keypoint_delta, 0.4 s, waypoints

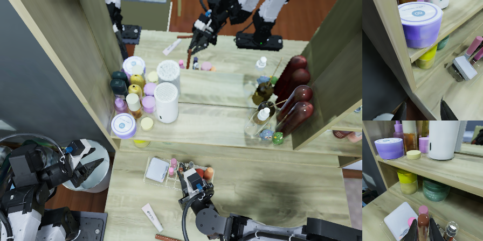R 13 759 160, -47 20 86, 88 3 48, 13. L -245 756 210, 67 48 57, 65 0 -76, 38. Camera 896, 1 92 40, 100 -1 0

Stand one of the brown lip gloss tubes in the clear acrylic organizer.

R495526503520512508498510494 L500500500503500496498500503
